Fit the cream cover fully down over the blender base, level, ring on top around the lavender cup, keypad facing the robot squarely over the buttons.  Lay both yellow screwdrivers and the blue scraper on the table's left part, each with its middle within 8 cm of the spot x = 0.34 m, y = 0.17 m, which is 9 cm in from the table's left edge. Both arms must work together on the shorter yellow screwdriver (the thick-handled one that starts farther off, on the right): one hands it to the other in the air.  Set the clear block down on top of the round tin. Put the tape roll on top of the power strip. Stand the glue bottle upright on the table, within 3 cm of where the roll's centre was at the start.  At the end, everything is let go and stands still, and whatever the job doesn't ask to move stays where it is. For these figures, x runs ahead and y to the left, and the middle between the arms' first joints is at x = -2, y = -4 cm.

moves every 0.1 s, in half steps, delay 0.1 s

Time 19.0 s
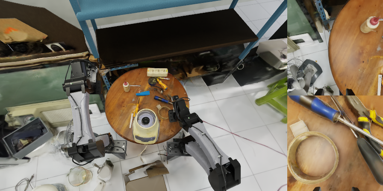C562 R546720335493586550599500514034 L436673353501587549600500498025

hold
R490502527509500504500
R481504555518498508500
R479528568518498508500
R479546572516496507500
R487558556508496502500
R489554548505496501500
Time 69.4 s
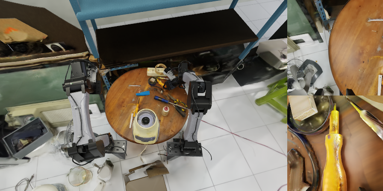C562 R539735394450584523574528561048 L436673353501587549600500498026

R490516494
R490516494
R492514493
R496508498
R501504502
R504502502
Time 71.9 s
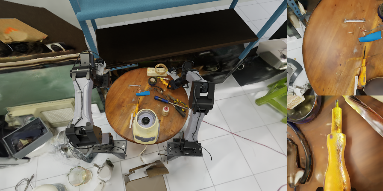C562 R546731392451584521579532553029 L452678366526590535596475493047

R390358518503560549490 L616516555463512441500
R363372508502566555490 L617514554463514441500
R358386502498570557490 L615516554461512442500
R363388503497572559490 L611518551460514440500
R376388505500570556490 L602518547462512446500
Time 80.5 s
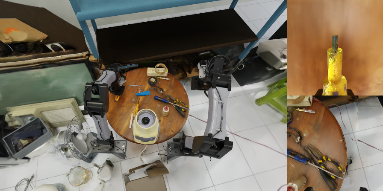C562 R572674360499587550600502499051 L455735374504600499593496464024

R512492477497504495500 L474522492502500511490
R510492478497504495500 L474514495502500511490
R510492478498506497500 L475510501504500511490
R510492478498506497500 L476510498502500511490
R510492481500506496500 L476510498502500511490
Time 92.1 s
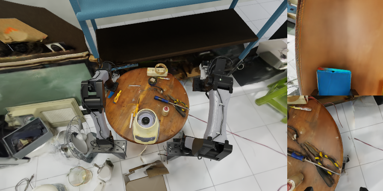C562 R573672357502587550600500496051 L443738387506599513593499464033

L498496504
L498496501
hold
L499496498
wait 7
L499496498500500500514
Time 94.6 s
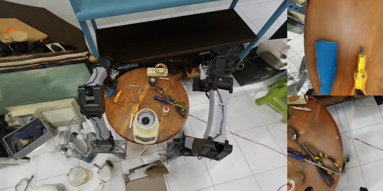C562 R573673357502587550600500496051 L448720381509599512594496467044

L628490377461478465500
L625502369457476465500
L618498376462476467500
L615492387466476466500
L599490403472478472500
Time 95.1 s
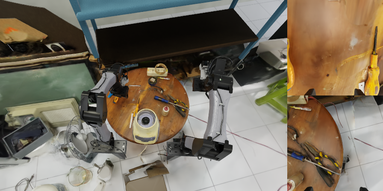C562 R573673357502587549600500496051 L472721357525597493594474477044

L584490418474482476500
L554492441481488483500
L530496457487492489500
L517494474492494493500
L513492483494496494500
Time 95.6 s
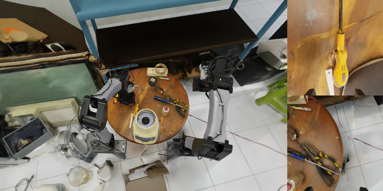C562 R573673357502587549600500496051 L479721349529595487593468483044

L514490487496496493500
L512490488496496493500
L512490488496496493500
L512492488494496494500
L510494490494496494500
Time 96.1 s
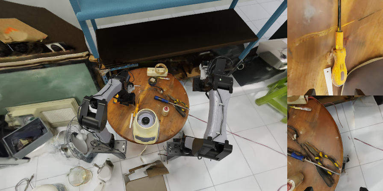C562 R573673357502587549600500496051 L480721348531594487593468483044

L507496492495498496500
L503498494
L500498493
L499500494
L499500494
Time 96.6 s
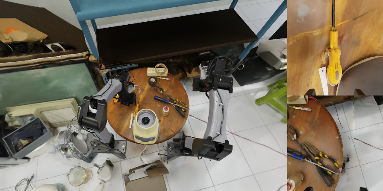C562 R573673357502587549600500496051 L481720348533593486592465485044

hold
hold
hold
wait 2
L513514514506496499500
L524528525511494496500
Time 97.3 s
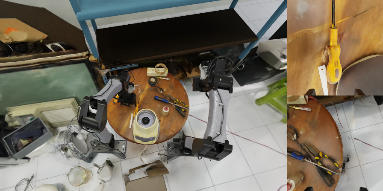C562 R573673357502587549600500496051 L481721346532593484593466486044

L536550526513494495500
L540564530517496493500
L536570523513496495500
L532570519509498495500
L520558514503498498500
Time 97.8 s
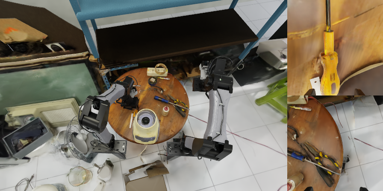C562 R573673357502587549600500496051 L486730344533593486593465486044

L510550506498500501500
L508534509
L507524512
L507520517
L506520518
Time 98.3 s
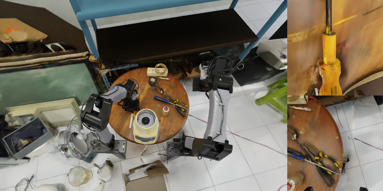C562 R573673357502587549600500496051 L486734343532593485593466486044

L506520518
L505520516
L504516514
L504508511
L501504506
hold
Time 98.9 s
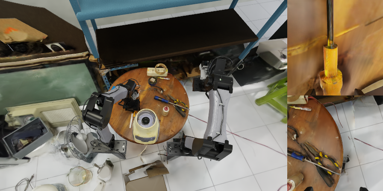C562 R573673357502587549600500496051 L487736345533593486593465486044

hold
hold
hold
L497500499498500501464
L497500499498500501464
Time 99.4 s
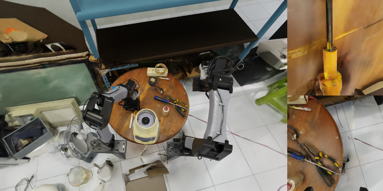C562 R573673357502587549600500496051 L487737345533593486593465485026

L497500499498500501481
L499500498500500500483
L499500498500500500483
L499500498500500500483
L490486503
L483474507
L466456508498504501490
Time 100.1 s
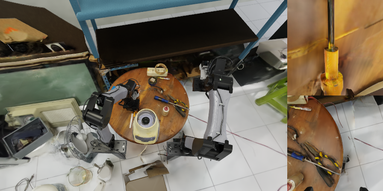C562 R573673357502587549600500496051 L487737345533593486593465486025

L450436510498508504490
L440424521502512508490
L433422520505516516490
L417434544509526536490
L403446568512536553490
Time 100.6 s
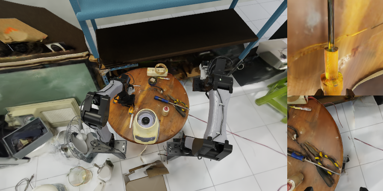C562 R573673357502587549600500496051 L477727351528595486594470483025

L408468600517540562490
L415494612518538563490
L436528586514528548490
L457548562513518530490
L476552530507508517490
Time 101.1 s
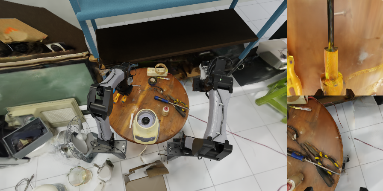C562 R573673357502587549600500496051 L468728369500600492593497465025

L488552519506502506490
L486542499500502504490
L485532490497502506490
L484516496500502507490
L486508504501502506490
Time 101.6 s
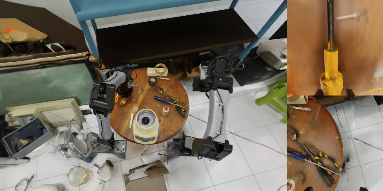C562 R573673357502587549600500496051 L467736368498600490593498464025

L487504505501502506490
L487502505503502505490
L487502505503502505490
L488500507503502505490
L490500506
L490500506
L490500506
L491500505
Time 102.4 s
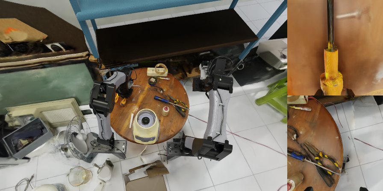C562 R573673357502587549600500496051 L467736368498600490593498463025

L491500505
L493500504
L493500504
L495500503
L495500503
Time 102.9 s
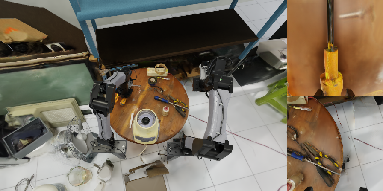C562 R573673357502587549600500496051 L466736368497600491593499463025

hold
hold
hold
hold
hold
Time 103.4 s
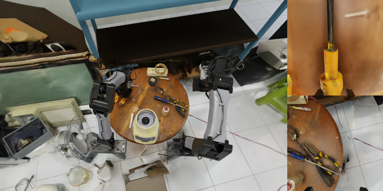C562 R573673357502587549600500496051 L465736369496600491593500463025

L503500498
L504500500
L506500499
L506500499
L506500499499500498514
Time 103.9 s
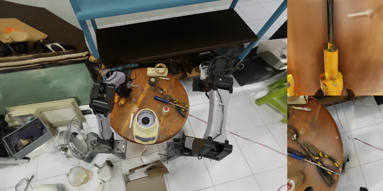C562 R573673357502587549600500496051 L465736369495600491593501463025

L506500499499500498514
L506500499499500498512
L504500495
L504500495
L504500495
L505482497
L503466498
L499424494496498500500
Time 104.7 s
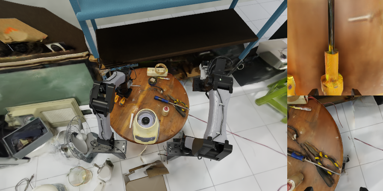C562 R573673357502587549600500496051 L465736370496600492593501463037

L494384490494496501500
L480356482503490498500
L464340470514486496500
L442334455530480492500
L430334455543476487500
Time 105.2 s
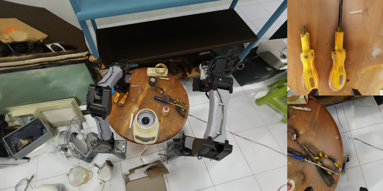C562 R573673357502587549600500496051 L461715370497600499595502468037

L425346442547474485500
L426364425542476485500
L435376424539480484500
L443380429541482483500
L451394440538486485500
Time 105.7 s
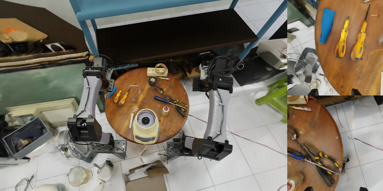C562 R573673357502587549600500496051 L443687360500595532599504489037

L462406450536488486500
L479428468527494491500
L487440482523496496500
L502452492519500496500
L507460496516502495500
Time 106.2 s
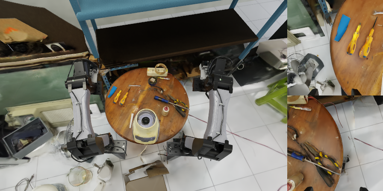C562 R573673357502587549600500496051 L435677354499590543600502499037

L511464496514504496500
L511464496514504496500
L510464497514504496500
L511464498514504496500
L510470497512502497500
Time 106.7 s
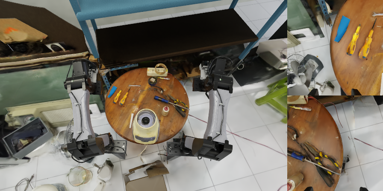C562 R573673357502587549600500496051 L435675353500589546600501499037

L508482498508502498500
L504494500
hold
hold
L499504503
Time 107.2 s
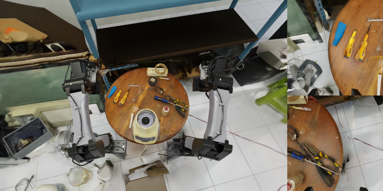C562 R573673357502587549600500496051 L436672353501587549600500498037

L498504501
L498504501
L499504503
L498504501
L498504501
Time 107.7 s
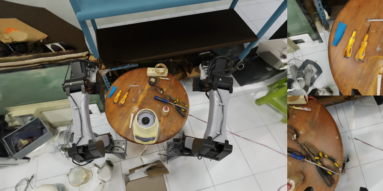C562 R573673357502587549600500496051 L436672353501587549600500498037

L499504503
L498504501
L498502501
hold
hold
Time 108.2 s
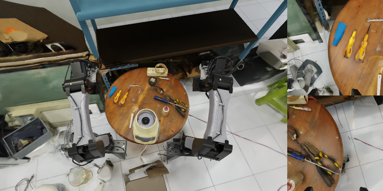C562 R573673357502587549600500496051 L436672353501587549600500498037

hold
hold
hold
hold
hold
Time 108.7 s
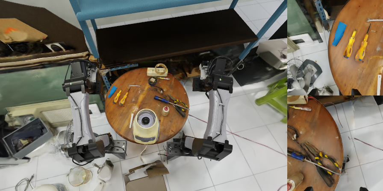C562 R573673357502587549600500496051 L436673353501587549600500498037

done
